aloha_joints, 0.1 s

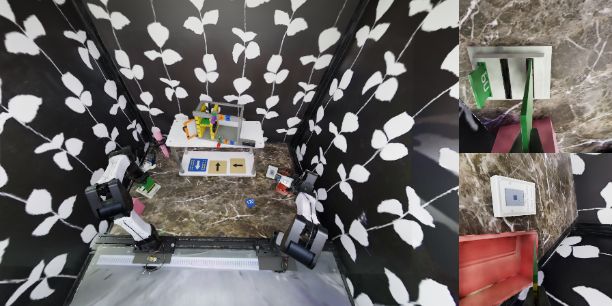R joints -28 72 40 -11 -22 -93, 337 -416 134, 77 -1 -63, 61 -28 74, 3. L joints 22 100 82 -72 -1 46, 292 426 120, 0 0 -100, -41 -91 0, 3. Camera -125 -57 908, 64 0 -77, 2 -100 2
[0.377, 1.740, 1.437, -1.260, -0.012, 0.811, 0.03, -0.495, 1.257, 0.703, -0.195, -0.377, -1.620, 0.03]

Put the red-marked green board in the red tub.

[0.377, 1.742, 1.429, -1.250, -0.012, 0.810, 0.00, -0.499, 1.281, 0.639, -0.106, -0.379, -1.610, 0.00]
